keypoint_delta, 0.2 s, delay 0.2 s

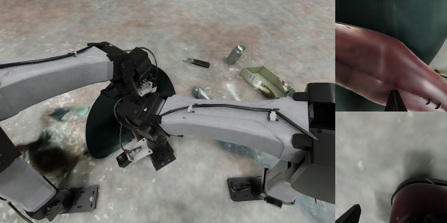R -32 490 76, -8 97 -24, -52 17 84, 83. L -103 477 231, 10 99 -8, 78 -13 -61, 0. Camera 542, 2 90 44, 100 -2 0

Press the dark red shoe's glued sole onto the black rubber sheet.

R511427497512501503497500505 L498527497487499483487499483
